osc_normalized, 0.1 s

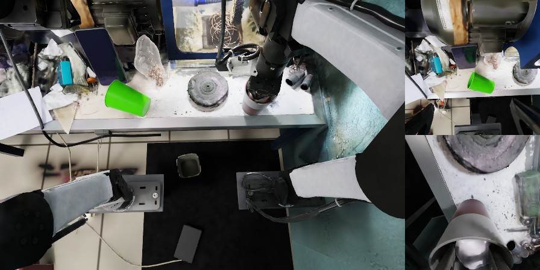R 250 -146 489, 0 1 -100, 96 -27 0, 36. L 274 247 697, 47 -3 -88, -2 -100 2, 92. Camera -8 1 975, 28 -1 -96, -3 -100 0

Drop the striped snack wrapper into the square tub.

[0.027, 0.003, 0.047, 0.006, -0.013, 0.000, 0.28, 0.000, 0.000, 0.000, 0.000, 0.000, 0.000, -1.00]
